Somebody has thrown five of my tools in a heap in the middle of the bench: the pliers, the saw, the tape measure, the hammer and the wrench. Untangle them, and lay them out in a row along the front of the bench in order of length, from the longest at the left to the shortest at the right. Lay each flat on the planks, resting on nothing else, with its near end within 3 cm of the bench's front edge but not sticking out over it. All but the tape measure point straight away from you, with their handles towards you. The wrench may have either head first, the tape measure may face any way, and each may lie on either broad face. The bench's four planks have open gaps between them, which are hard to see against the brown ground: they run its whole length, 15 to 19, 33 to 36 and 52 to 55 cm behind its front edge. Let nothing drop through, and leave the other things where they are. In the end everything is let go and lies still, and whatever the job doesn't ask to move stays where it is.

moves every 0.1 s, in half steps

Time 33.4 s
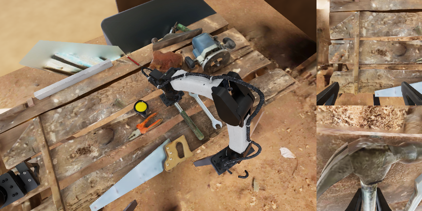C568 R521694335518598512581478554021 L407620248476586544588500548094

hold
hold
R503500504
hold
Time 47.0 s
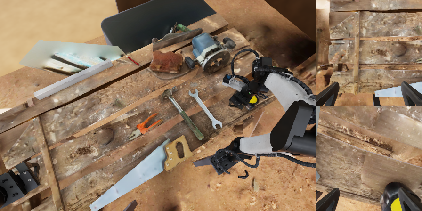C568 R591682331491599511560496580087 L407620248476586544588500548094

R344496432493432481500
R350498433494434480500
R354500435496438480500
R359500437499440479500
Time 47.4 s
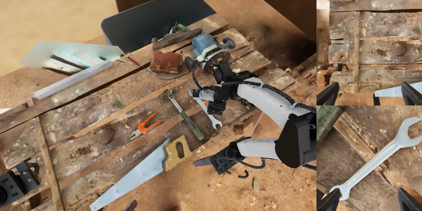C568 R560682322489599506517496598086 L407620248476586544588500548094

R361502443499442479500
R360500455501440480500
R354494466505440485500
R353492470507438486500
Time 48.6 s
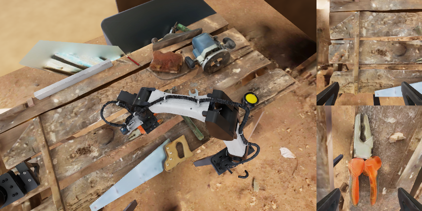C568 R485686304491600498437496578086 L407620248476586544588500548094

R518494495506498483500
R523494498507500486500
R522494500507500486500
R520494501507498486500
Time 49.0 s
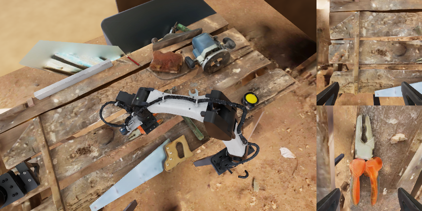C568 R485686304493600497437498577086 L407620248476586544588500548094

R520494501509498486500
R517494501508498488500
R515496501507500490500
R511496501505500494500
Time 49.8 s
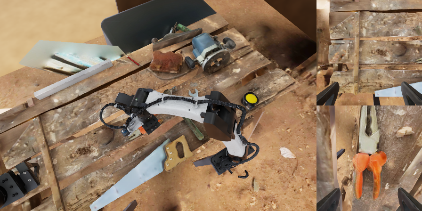C568 R488685304499600501436498577086 L407620248476586544588500548094

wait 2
R498502499
R498504499
R498516499
R498528499
R499546497
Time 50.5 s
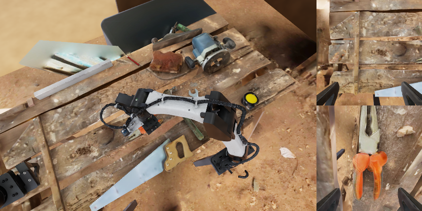C568 R488686304499600501436499577086 L407620248476586544588500548094

R498560499
R496562500
R490558502501500503500
R488542503
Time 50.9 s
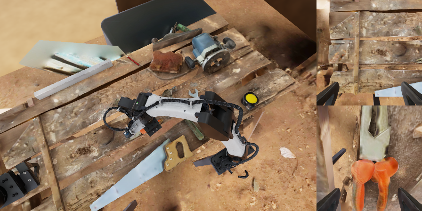C568 R489693304501600500436500577086 L407620248476586544588500548094

R488530503
R490520502
R495516502
R496516500
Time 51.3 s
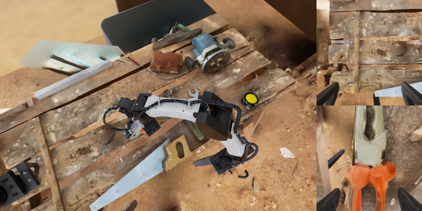C568 R488694304499600501436499577086 L407620248476586544588500548094

R498516499
R498516499
R498514499
R497510501
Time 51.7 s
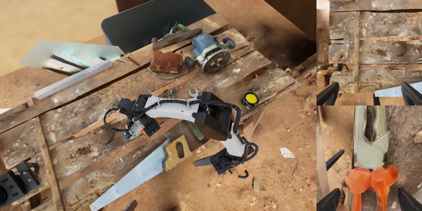C568 R488696304499600501436499577086 L407620248476586544588500548094

R497504501
hold
hold
hold
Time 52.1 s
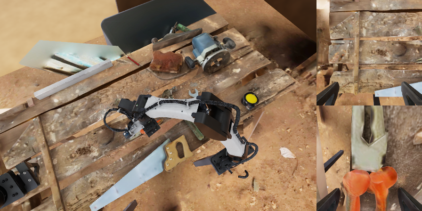C568 R488696304498600501436498577086 L407620248476586544588500548094

hold
R503500499500500500460
R503500499500500500460
R500498500500500500463
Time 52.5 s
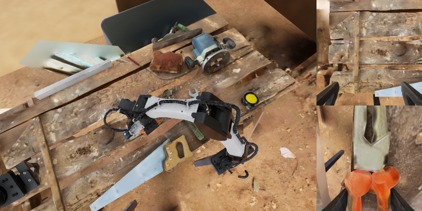C568 R488697304499600501436499577061 L407620248476586544588500548094

R499498502500500500470
R499498502500500500470
R499498502500500500470
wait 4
R492482503503500504490
R484466506503500508490
R486434507505500513490
R488402506506500516490
R516372508507502514490
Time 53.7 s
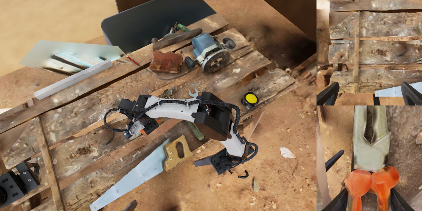C568 R488696304499600500436499577061 L407620248476586544588500548094

R544342510507502514490
R590330521506512516490
R634342531505520513490
R675390546501544507490
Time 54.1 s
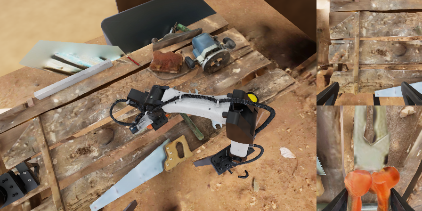C568 R501678306494600503442494581061 L407620248476586544588500548094

R687432554498564504490
R682472556497586505490
R668492556498600508490
R658500560503610512490
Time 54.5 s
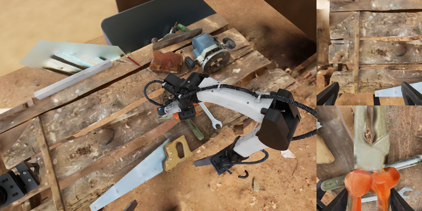C568 R533677314501600500482500598061 L407620248476586544588500548094

R647504568508614515490
R642506574513614515490
R643508577515614514490
R644510575516612512490
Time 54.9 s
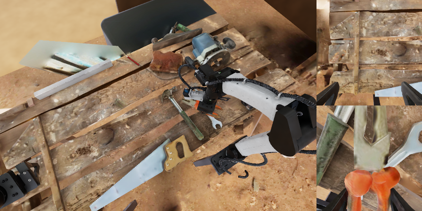C568 R559683322501600499543500590061 L407620248476586544588500548094

R647510572517610510490
R633506566518596509490
R619504561517584506490
R582502546515556505490
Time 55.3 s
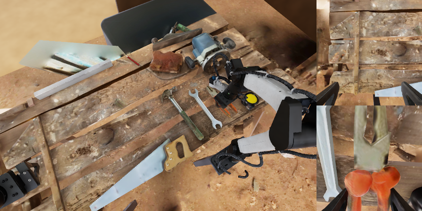C568 R582687329501600502582498557061 L407620248476586544588500548094

R554502535511536505490
R526494525510518503490
R510490520510510503490
R501494521512504503490
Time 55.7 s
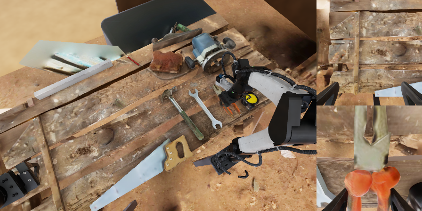C568 R586689331501600501587498548061 L407620248476586544588500548094

R502500523512504503490
R502518519510504503490
R502534514507504503490
R501532507505504503490
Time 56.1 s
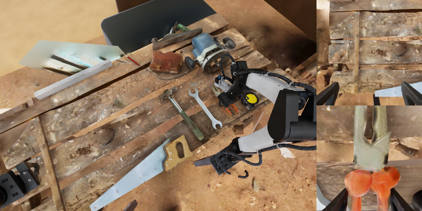C568 R586692331501600501588498548061 L407620248476586544588500548094

R501524503505504503490
R501508507507504503490
R502502510507504503490
R501498507505504503490
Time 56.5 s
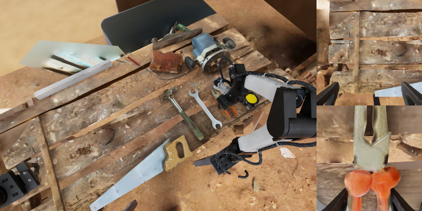C568 R586696329501600499588499548061 L407620248476586544588500548094

R501498507505504503490
R501498507505504503490
R501498507505504503490
R501498507505504503490
R501498507505504503490
R501498507505504503490
R501498507505502503490
R502496505
R502496505
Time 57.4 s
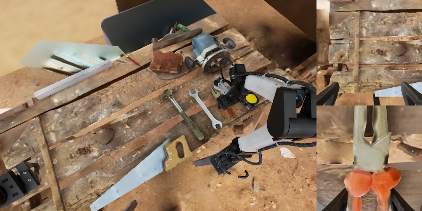C568 R586696330500600500588500547061 L407620248476586544588500548094

R502496505
R500496504
R500496504
R500496504
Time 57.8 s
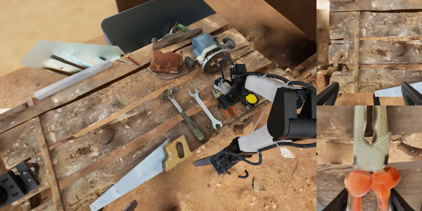C568 R586696330500600501589500546061 L407620248476586544588500548094

R500496504
R498498504
R497494501500498500514 L504502502500500500491
R496490500500498500506 L507504503502500501491
R496490498500498500520 L532516511502500501486
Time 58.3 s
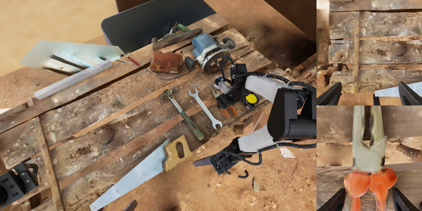C568 R586696331500600503589499546071 L407621249477587544588500547083

R496490494496498500512 L556528518502500501491
R496484485491498500509 L592542526503498504487
R497476479489498499500 L608548529505492504491
R498446477488498501500 L622560532503488504486
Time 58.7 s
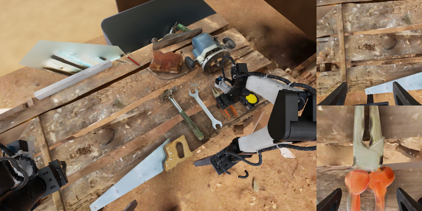C568 R586694331500600504589498546081 L427629253483588544592499538066

R498416477488498501500 L620562533501482503491
R501394483501496507500 L616566535498478504486
R506388478509494513500 L615568537495476502491
R503374475524492525500 L615574542489478499493
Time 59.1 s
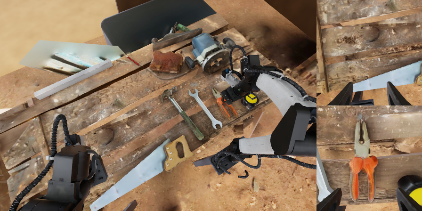C568 R589679334497599516589495545081 L451640258485591539594501535051

R497360479534490532500 L617580543486482498500
R480362486535486532500 L621582540482486496500
R464374492530484530500 L628578539480490495500
R457418493513484524500 L632574543477494491500
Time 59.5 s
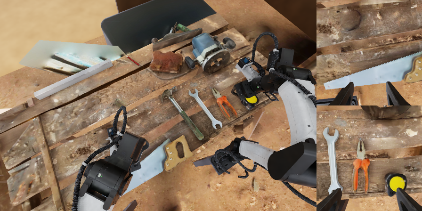C568 R589657335486591539589494546081 L473655263486596525594505533049

R462454491500488518500 L641566548479498488500
R473482487494492513500 L648566544477500483500
R480492486491494509500 L651570537475502483500
R482494487492494507500 L654574531475504483500
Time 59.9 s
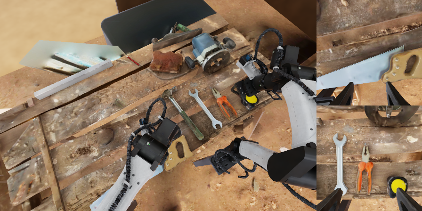C568 R587654335482590540588496548081 L496666271493599514596502529049

R484494488493496505500 L654576529476504484500
R485494490493496505500 L650576525479504488500
R485494490493496505500 L644574522480502491500
R488494492494496504500 L618566512483500494500
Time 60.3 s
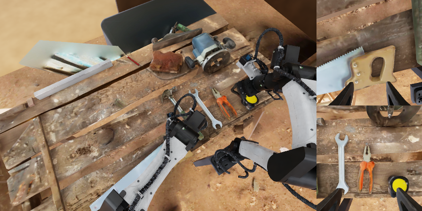C568 R587653334481590540588498548081 L520677278501600509597497525049

R492500494494496504500 L590558501481498498500
R493504497495498502500 L544540486482496505500
R495506497 L518526482483496507500
R497504501 L494518475485496508500
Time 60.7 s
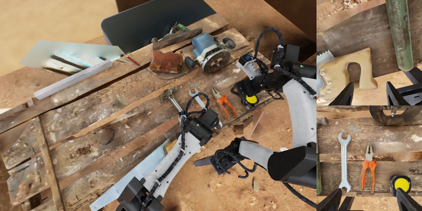C568 R586653333479590537587500549081 L533683282505600507597493524049

L490516475487496509500
L487518476487498509500
L487518476487498509500
L489516477487498509500
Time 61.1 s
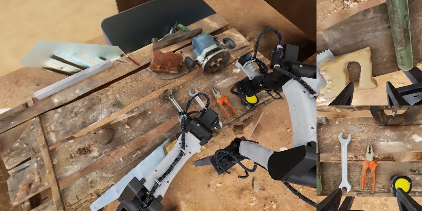C568 R586653333479591537587500549081 L533683281505600506597494525049

L489516477489498510500
L492516480489498508500
L493512486493500505500
L497506492
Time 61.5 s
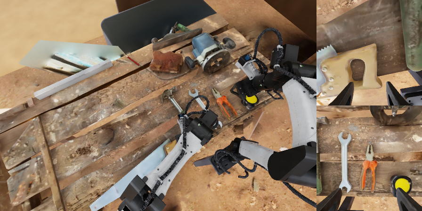C568 R586653333479591537587500549081 L532685279502600501597498526049

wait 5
L502500501
L502510501
L502516501
L503532499
L504546500498500499500
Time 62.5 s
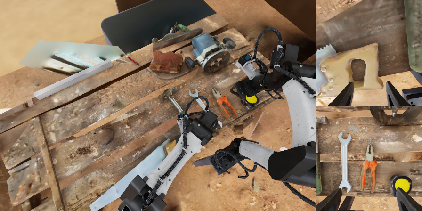C568 R586653333479591537587500549081 L531686278501600500597499526049

L506554501
L509554504
L507554503
L507550503
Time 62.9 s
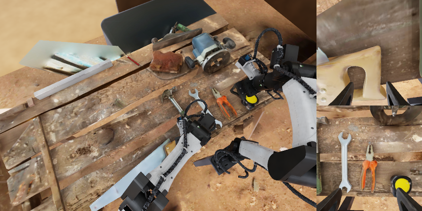C568 R586653333479591537587500549081 L532692278500600499597500526049

L506536505
L505526504
L505520504
L503518504
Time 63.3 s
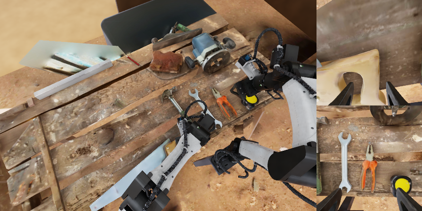C568 R586653333479590537587500549081 L532694278501600500597499526049

L502518501
L502518501
L500516500
L500510500
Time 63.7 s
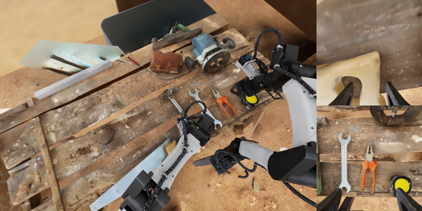C568 R586653333479590537587500549081 L532696278501600500597499526049

L500504500
hold
hold
hold
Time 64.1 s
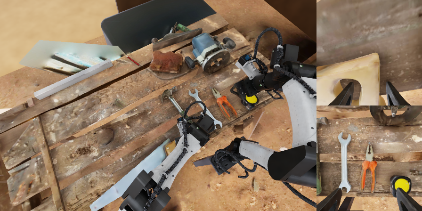C568 R586653333479590537587500549081 L532697278502600500597498526049

hold
L500498500499500502460
L500498500499500502460
L500498500499500502470
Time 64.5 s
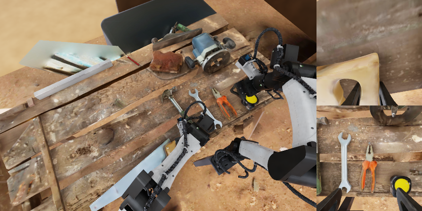C568 R586653333479590537587500549081 L533697278502600500597498526027

L498498499499500502473
L498498499499500502473
L498498499499500502473
hold
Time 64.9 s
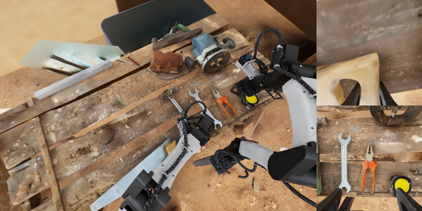C568 R586653333479590537587500549081 L533697278502600500597498526027

hold
hold
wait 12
L500486500
L499472502501500498490
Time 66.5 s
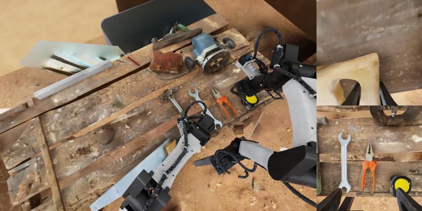C568 R586653333479590537587500549081 L533697278501600499597499526027

L498448504504500497490
L499426506506502496490
L500422509507512495490
L500428509509522495490
